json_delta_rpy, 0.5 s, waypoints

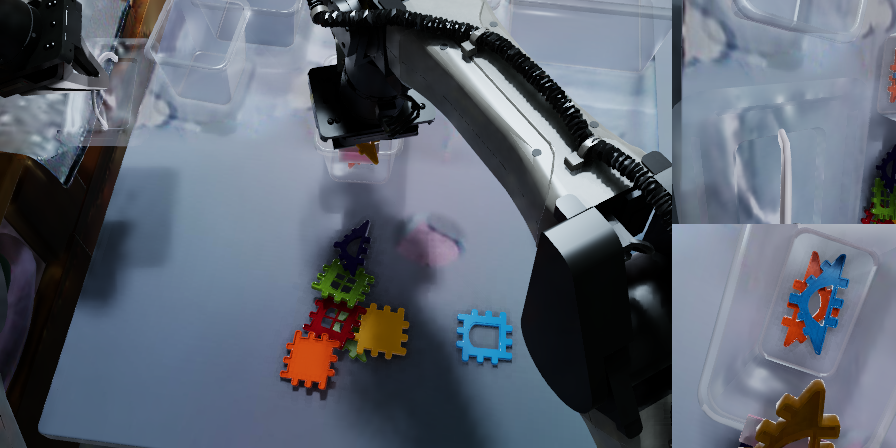R 447 18 111, 22 12 -97, 24 -97 -7, 31. L 463 266 173, 22 -40 -89, -2 -91 41, 5. Camera 22 6 726, 46 5 -88, 3 -100 -4

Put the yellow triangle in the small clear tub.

{"right": {"position": {"x": 46.1, "y": 8.2, "z": 7.5}, "rotation": {"roll": 5.9, "pitch": -1.3, "yaw": -16.3}, "grip": 0.28}, "left": {"position": {"x": 0.1, "y": 0.0, "z": 0.2}, "grip": 0.00}}
